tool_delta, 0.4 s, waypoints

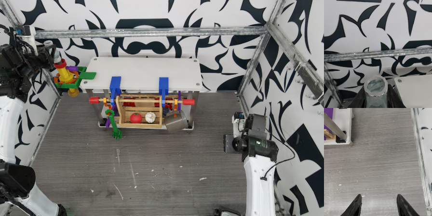R 271 672 376, 2 83 56, 100 1 -6, 53. L -419 403 623, 13 8 99, 99 0 -13, 30. Camera 889, 0 77 63, 100 1 0

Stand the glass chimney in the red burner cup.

R500500500500500500501 L496508502500500502493
